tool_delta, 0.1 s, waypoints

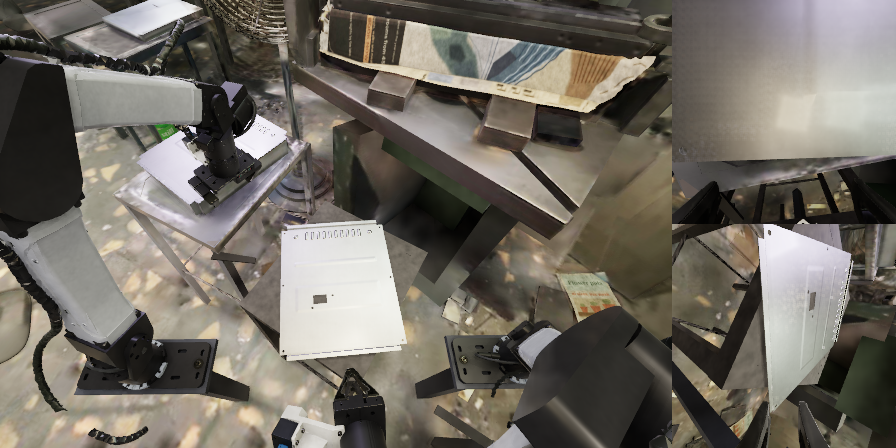R 28 520 53, -9 62 78, -7 -79 61, 22. L -231 504 431, -16 98 14, 64 -1 77, 92. Camera 561, 1 83 56, 100 -1 0

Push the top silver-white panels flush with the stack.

R501499500500499500501 L517499514502502500501
